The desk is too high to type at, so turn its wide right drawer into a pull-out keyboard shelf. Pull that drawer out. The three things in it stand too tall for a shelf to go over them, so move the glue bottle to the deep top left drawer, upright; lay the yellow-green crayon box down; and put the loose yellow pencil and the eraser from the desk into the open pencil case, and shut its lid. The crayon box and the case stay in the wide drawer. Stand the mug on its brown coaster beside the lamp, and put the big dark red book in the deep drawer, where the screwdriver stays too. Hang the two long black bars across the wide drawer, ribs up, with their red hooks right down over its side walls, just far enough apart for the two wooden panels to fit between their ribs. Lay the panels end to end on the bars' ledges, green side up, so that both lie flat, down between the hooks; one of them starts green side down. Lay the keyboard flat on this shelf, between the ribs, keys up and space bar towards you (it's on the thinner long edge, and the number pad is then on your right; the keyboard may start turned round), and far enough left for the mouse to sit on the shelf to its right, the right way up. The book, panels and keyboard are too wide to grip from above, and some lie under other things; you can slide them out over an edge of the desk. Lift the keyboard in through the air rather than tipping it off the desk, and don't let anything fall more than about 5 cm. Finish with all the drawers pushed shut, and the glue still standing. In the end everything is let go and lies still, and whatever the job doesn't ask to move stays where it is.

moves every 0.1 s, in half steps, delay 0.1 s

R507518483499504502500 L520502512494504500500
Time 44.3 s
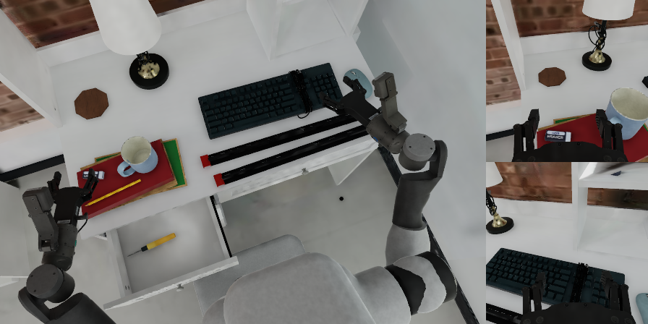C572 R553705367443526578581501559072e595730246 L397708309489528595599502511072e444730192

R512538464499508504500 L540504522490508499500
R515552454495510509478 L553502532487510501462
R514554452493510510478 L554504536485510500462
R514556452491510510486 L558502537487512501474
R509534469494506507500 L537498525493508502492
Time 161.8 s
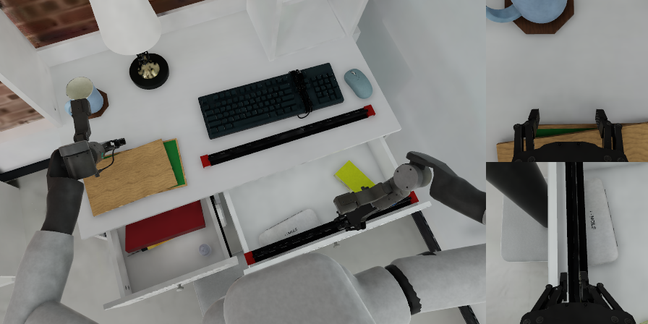C572 R564758285452582470465513593016e641656261 L397751344487587548597500525072e400685232

hold
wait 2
R490490526502502501500
R480482550504502501500
R473478565506502502512
R473476565504502501512
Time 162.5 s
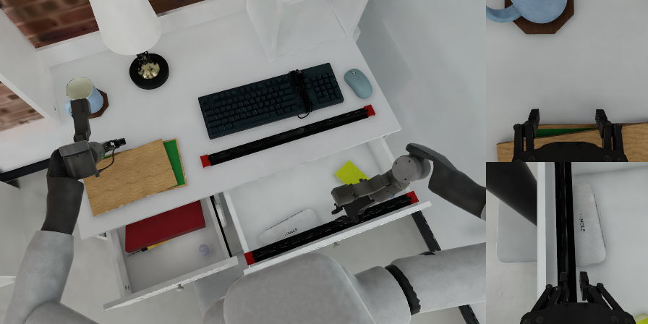C572 R561755291451583472466511593018e641657262 L397751344487587548597500525072e400685232

R475476568504500501508
R483484545
R483484545
R478482556502502499500
R472476569
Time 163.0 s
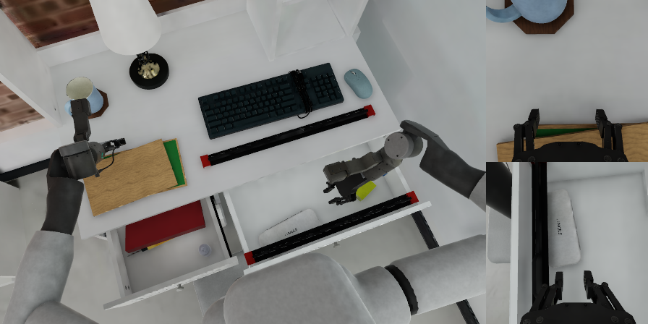C572 R556750305451583474466510594027e639662270 L397751344487587548597500525072e400685232

R481484545
R481486547
R476484556499498502500
R468480568
R481488547
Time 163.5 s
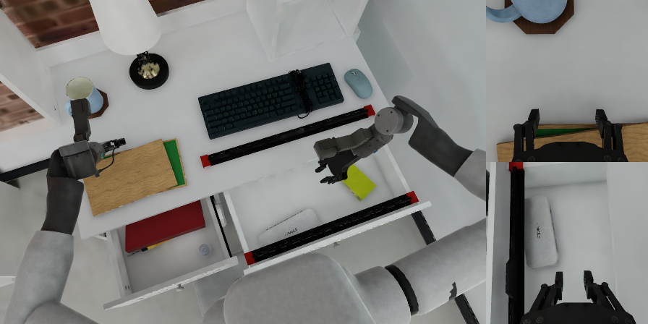C572 R550745318451583474466509594027e634667280 L397751344487587548597500525072e400685232

R479490546504500501500
R474490557
R466486567503498503500
R479490546
R477496543504500501500
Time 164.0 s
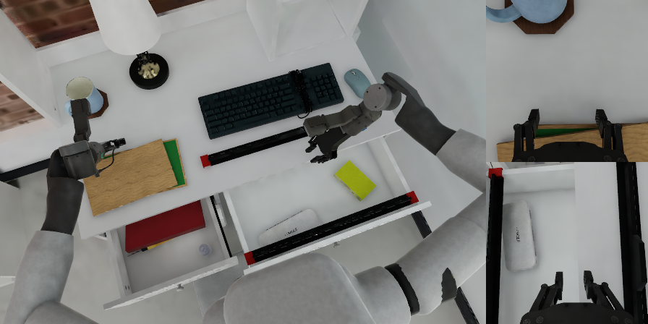C572 R543742332450583475465507593027e627671290 L397751344487587548597500525072e400685232

R470500556506500502500
R464498561505498504500
R475498543
R480506534504502501500
R483512532
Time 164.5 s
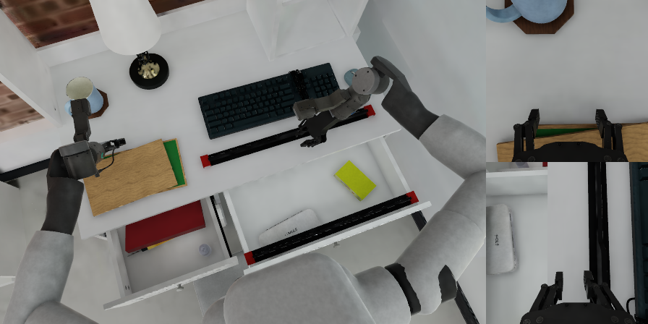C572 R537742343449583478465503593027e620674297 L397751344487587548597500525072e400685232

R482512528502500501500
R485510525502500499500
R488508520502502499500
R492506514
R494506513e491488510
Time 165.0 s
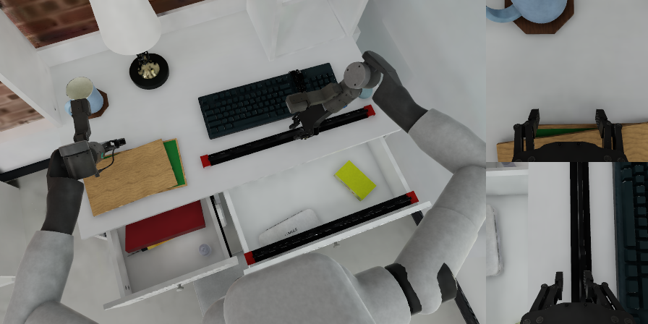C572 R533744350448583481466501594027e616675301 L397751344487587548597500525072e400685232

R492506512502500501500e491484510
R494508513
R495508511
R496504507
R497502503
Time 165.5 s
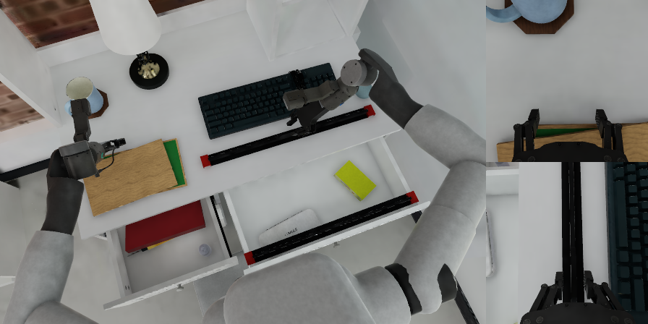C572 R531746353448583482466500594027e613674303 L397751344487587548597500525072e400685232

hold
hold
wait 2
R501512498
R501524498
R501532498
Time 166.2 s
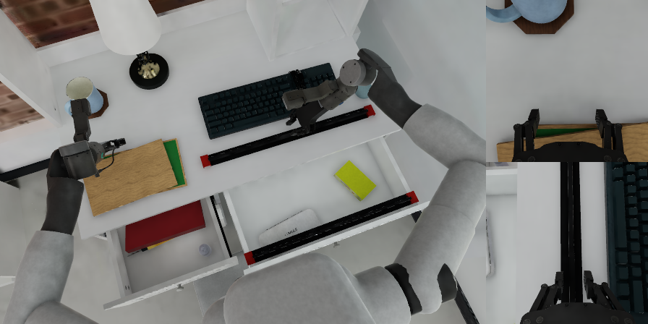C572 R531747353448583482466499594027e613674304 L397751344487587548597500525072e400685232

R500534500
R500522500
R502510499
R500502500502500501473
R500502500502500501473
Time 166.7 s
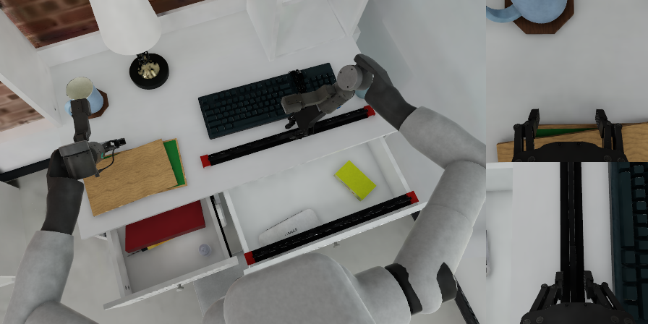C572 R531752353448583482466499594016e612676304 L397751344487587548597500525072e400685232

R502502499500500500484
R502502499500500500493
R502502499500500500493
R502502501500500500493
R502484501
R502468501
R497448503
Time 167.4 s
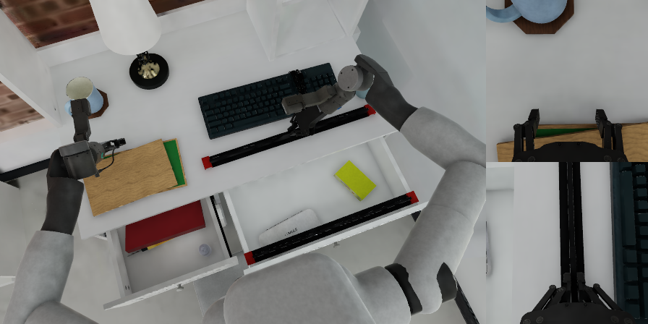C572 R532750352449584481466500594008e612675304 L397751344487587548597500525072e400685232

R493436504e508468500
R493454504e506474502
R497482503
R498496501
R496494501
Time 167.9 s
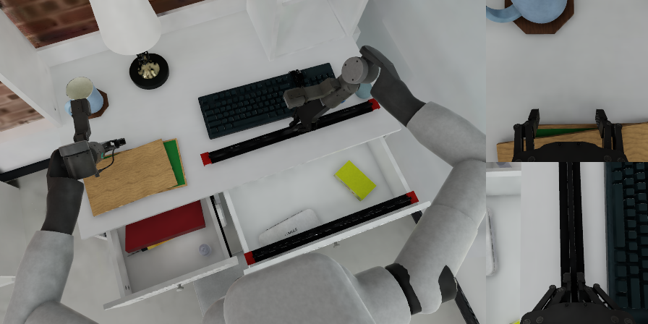C572 R531743352448584482466499594008e614671304 L397751344487587548597500525072e400685232

R496494501
R498494501
R499496504
hold
hold
